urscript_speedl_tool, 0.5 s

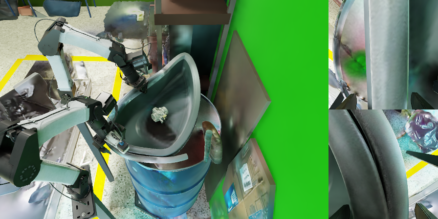R -198 720 410, 27 96 -5, -62 13 -78, 78. L -119 712 729, 29 95 13, 73 -13 -68, 65. Camera 858, 0 77 64, 100 0 0

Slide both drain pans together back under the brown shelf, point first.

speedl(in_tool([-0.001, -0.001, 0.001, 0.01, 0.00, 0.01]), a=5) # right
rq_move(113) # right
speedl(in_tool([0.001, 0.001, -0.001, 0.00, 0.00, -0.01]), a=5) # left
rq_move(149) # left
